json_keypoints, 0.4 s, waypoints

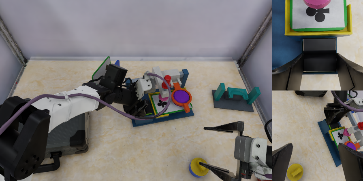R 183 -183 257, 35 89 -28, 88 -20 44, 82. L 408 -36 85, 17 -80 -58, -98 -21 0, 56. Camera 8 5 719, 61 -2 -79, -1 -100 2
{"right": {"points": [141.1, -290.5, 290.6, 138.2, -173.0, 234.5, 227.4, -193.5, 278.8]}, "left": {"points": [387.9, 59.1, 154.7, 371.3, -44.3, 84.9, 445.5, -28.7, 85.3]}}

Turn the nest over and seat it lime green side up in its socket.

{"right": {"points": [225.0, -271.7, 294.7, 204.9, -153.5, 243.3, 302.1, -169.3, 270.6]}, "left": {"points": [338.2, 48.2, 226.7, 332.5, -59.4, 171.2, 366.4, -57.5, 174.6]}}
